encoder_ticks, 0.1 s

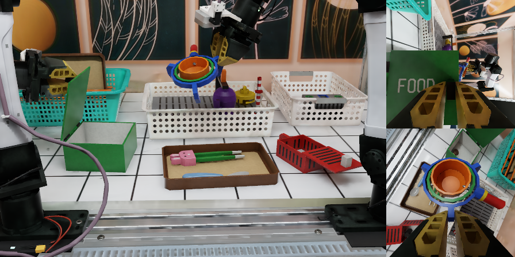R joints 35 100 101 -74 -23 -85, 278 -43 221, 0 47 -88, 85 47 25, 9. L joints 31 91 54 -78 78 33, 265 273 186, 43 -88 -20, -5 -24 97, 12. Camera -572 51 403, 93 -4 -37, -4 -100 0
2441,3187,3194,1204,1786,1081,9,2402,3078,2668,1158,2932,2423,12

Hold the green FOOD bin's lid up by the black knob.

2439,3193,3195,1197,1774,1080,0,2401,3078,2671,1147,2922,2419,6
